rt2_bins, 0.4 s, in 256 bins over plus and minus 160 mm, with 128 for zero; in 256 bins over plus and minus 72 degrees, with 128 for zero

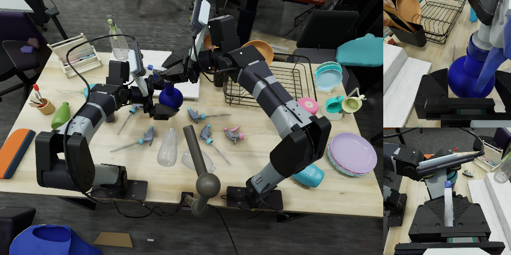R 285 92 358, 5 93 -36, 100 -6 1, 15. L 288 67 213, 27 -88 -39, -96 -29 -1, 84. Camera -186 -20 849, 49 2 -87, 7 -100 1

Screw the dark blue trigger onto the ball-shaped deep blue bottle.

0 125 125 125 126 129 110 255 124 131 126 126 131 147 134
